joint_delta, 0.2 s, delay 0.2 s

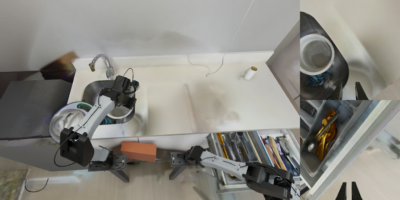R joints -126 145 117 -78 -21 -77, -200 -603 173, 44 -1 -90, -71 -61 -34, 9. L joints -24 76 66 -51 6 10, 290 80 366, 39 -29 -87, -58 -81 0, 20. Camera -196 -1 1122, 55 -3 -84, -5 -100 0

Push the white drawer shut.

R482522521477512512499 L500500500500500500501
